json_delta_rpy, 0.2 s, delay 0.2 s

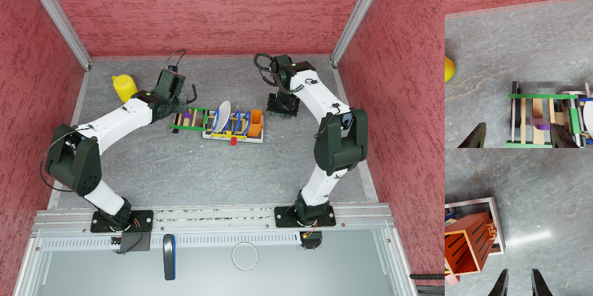R 327 -235 131, 10 -3 -99, -27 -96 0, 25. L 389 130 161, 68 -3 -73, -10 -99 -6, 64. Camera -195 -17 917, 46 -2 -89, -3 -100 0

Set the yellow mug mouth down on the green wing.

{"left": {"position": {"x": 14.2, "y": 23.7, "z": -0.3}, "rotation": {"roll": -0.5, "pitch": 1.1, "yaw": 3.8}, "grip": 1.00}}
